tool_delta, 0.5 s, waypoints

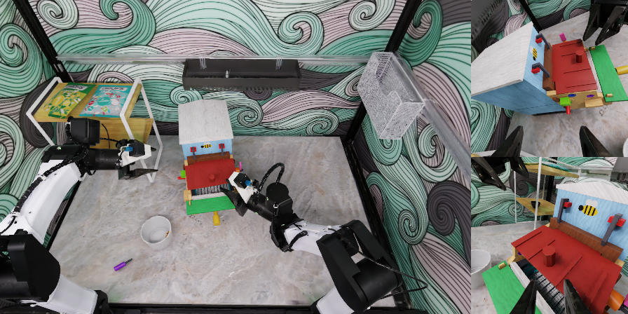R -31 680 462, -82 7 57, 56 -17 81, 28. L -244 601 499, 79 48 38, 13 47 -87, 58. Camera 885, 0 76 65, 100 0 0

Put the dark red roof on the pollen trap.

R523493506488504498472 L501500500500500500501
